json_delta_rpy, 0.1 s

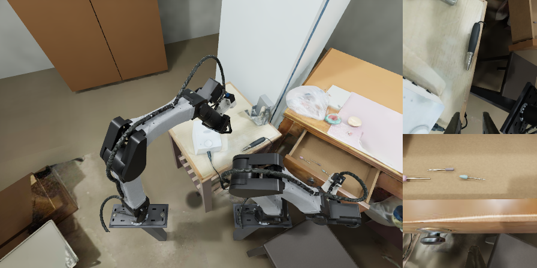R 73 -444 55, 59 -48 -64, -64 -77 0, 0. L 278 -100 165, 5 -60 -79, -64 -63 44, 23. Camera -171 6 835, 54 -1 -84, 0 -100 1

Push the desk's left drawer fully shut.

{"right": {"position": {"x": 6.8, "y": -5.1, "z": 0.5}, "rotation": {"roll": -0.1, "pitch": 0.0, "yaw": 0.2}}, "left": {"grip": 0.26}}
